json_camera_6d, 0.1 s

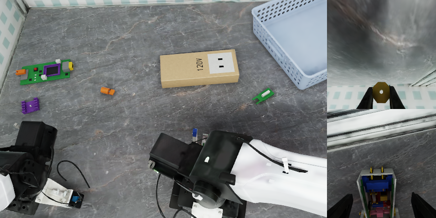R 85 186 609, 5 49 87, -97 -18 15, 87. L -308 184 691, -42 35 84, -19 87 -45, 23. Camera 713, -9 -47 -88
{"right": {"position": [0.085, 0.186, 0.609], "rotation": [-0.230, 0.856, -0.463, -0.972, -0.178, 0.154], "gripper": 0.087}, "left": {"position": [-0.308, 0.184, 0.691], "rotation": [0.889, 0.347, 0.299, -0.187, 0.871, -0.455], "gripper": 0.023}}

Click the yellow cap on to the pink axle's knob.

{"right": {"position": [0.092, 0.193, 0.620], "rotation": [-0.212, 0.869, -0.446, -0.973, -0.148, 0.174], "gripper": 0.088}, "left": {"position": [-0.308, 0.184, 0.691], "rotation": [0.889, 0.346, 0.300, -0.187, 0.871, -0.454], "gripper": 0.017}}
